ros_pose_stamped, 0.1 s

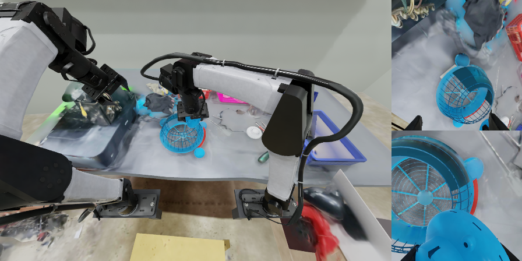R 293 22 169, 29 -9 -95, 8 -99 12, 70. L 298 280 277, 43 -12 -90, 68 -61 41, 60. Camera -76 17 564, 61 -1 -79, 0 -100 1
right_pose: {position: {x: 0.2929, y: 0.0217, z: 0.1690}, orientation: {x: 0.987, y: 0.047, z: 0.143, w: 0.052}}
right_gripper: {position: 0.0695}
left_pose: {position: {x: 0.2978, y: 0.2797, z: 0.2774}, orientation: {x: 0.880, y: 0.417, z: 0.171, w: 0.152}}
left_gripper: {position: 0.0603}

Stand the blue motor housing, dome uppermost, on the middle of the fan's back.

right_pose: {position: {x: 0.3054, y: 0.0462, z: 0.1800}, orientation: {x: 0.985, y: 0.040, z: 0.164, w: 0.038}}
right_gripper: {position: 0.0587}
left_pose: {position: {x: 0.2976, y: 0.2795, z: 0.2775}, orientation: {x: 0.880, y: 0.416, z: 0.171, w: 0.152}}
left_gripper: {position: 0.0602}
